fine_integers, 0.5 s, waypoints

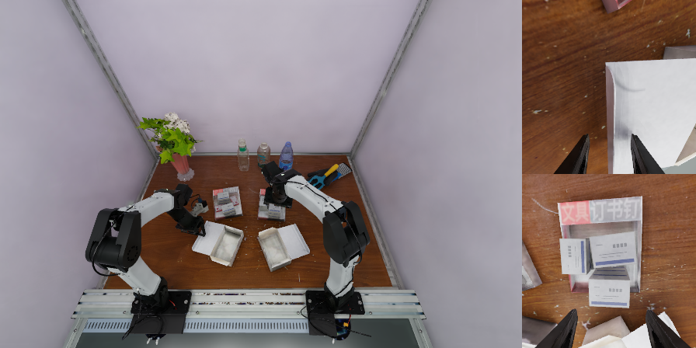R 353 -115 126, 27 3 -96, -14 -99 -7, 66. L 248 214 51, -13 -34 -93, -29 -88 37, 37. Camera -120 -47 889, 64 0 -77, 0 -100 0
35310,-11498,12564,-30543,2336,-4112,6572,24824,21361,5057,27338,-4467,-1056,3656

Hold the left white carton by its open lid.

35295,-11475,12561,-30545,2332,-4126,6456,24710,21362,4759,27353,-4320,-1100,3610
